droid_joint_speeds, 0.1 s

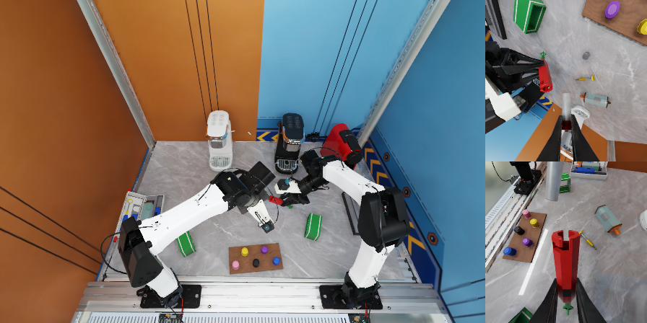R joints 16 107 83 -63 -46 -87, 302 -93 131, -17 69 -70, 97 25 1, 24. L joints -53 91 89 -59 -11 103, 262 16 218, 43 -26 -87, -36 83 -42, 13. Camera -123 59 877, 64 1 -76, 1 -100 0

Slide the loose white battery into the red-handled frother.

[0.00, 0.00, 0.00, 0.00, 0.00, 0.00, 0.99, -0.02, 0.05, -0.05, 0.09, -0.01, 0.00, 1.00]
